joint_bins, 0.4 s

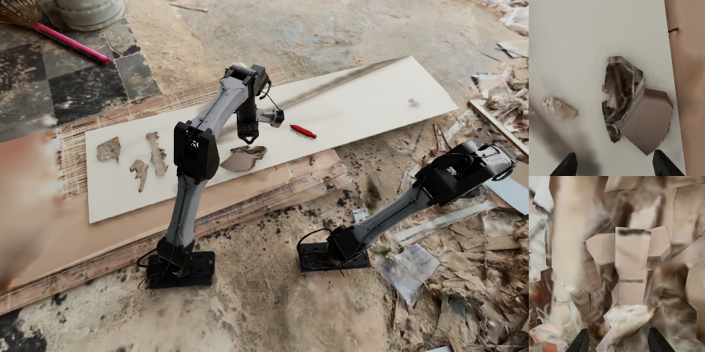R joints -67 136 107 -60 -1 -58, 181 -651 -6, 3 0 -100, -16 -99 -1, 47. L joints -29 136 133 -87 0 60, 400 7 106, 0 0 -100, -100 0 0, 61. Camera -180 -20 891, 47 -2 -88, -6 -100 -1

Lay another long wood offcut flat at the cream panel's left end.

132 108 132 102 127 132 129 128 128 128 128 128 128 163
